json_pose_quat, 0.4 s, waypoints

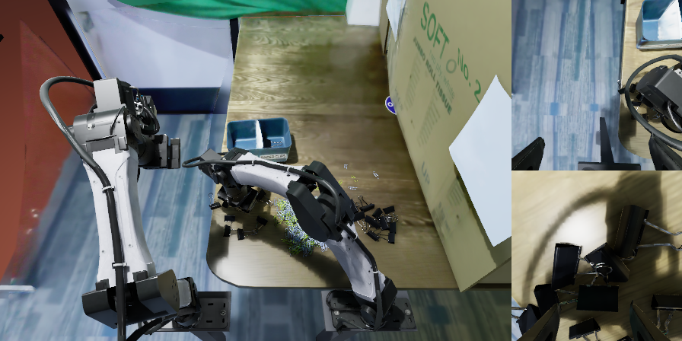R 306 106 34, 15 -6 -99, -48 -87 -3, 61. L 267 280 321, 48 3 -88, 3 -100 -2, 92. Camera -149 42 866, 57 2 -82, 0 -100 -2
{"right": {"position": [0.306, 0.106, 0.034], "rotation": [0.008, 0.965, -0.251, 0.082], "gripper": 0.061}, "left": {"position": [0.267, 0.280, 0.321], "rotation": [0.011, -0.969, -0.013, -0.246], "gripper": 0.092}}

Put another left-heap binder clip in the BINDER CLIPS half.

{"right": {"position": [0.303, 0.104, 0.014], "rotation": [0.026, 0.965, -0.249, 0.072]}}
